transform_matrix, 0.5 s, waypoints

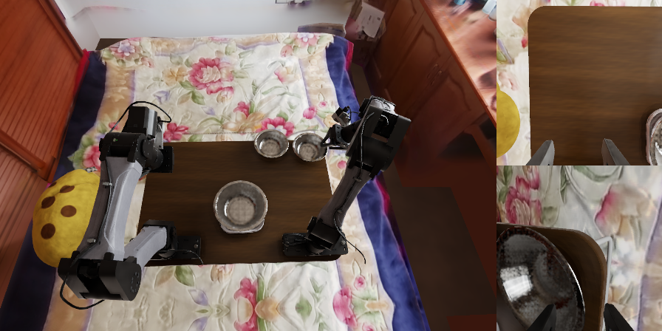R 352 -323 46, 15 49 -86, 1 -87 -49, 41. L 197 223 202, 37 0 -93, 1 -100 0, 40. Camera -195 -5 890, 48 -2 -87, -3 -100 1
right matrix: 0.989 0.005 0.145 0.352 -0.067 -0.870 0.489 -0.323 0.129 -0.494 -0.860 0.046; gripper: 0.041
left matrix: 0.929 0.005 0.370 0.197 0.005 -1.000 0.000 0.223 0.370 0.002 -0.929 0.202; gripper: 0.040

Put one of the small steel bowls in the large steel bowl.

right matrix: 0.987 -0.004 0.160 0.354 -0.083 -0.869 0.488 -0.319 0.137 -0.495 -0.858 0.039; gripper: 0.042
left matrix: 0.927 0.001 0.374 0.198 0.003 -1.000 -0.005 0.223 0.374 0.006 -0.927 0.203; gripper: 0.042
